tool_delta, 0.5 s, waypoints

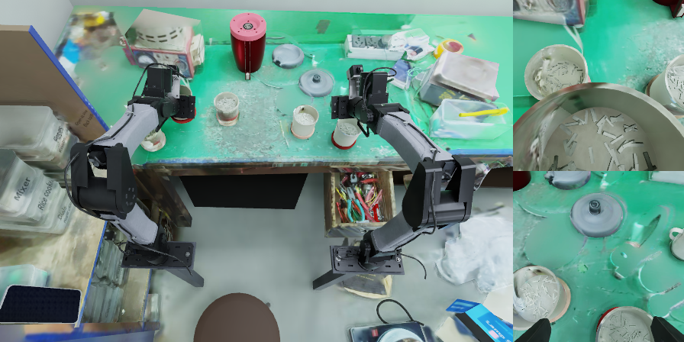R 289 712 610, -8 67 73, 99 -1 11, 80. L -239 737 620, 6 74 67, 99 1 -10, 83. Camera 892, 1 89 46, 100 -1 0

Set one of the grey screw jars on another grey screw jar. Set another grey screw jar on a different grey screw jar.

R447514482497497505512 L542480503504507496498
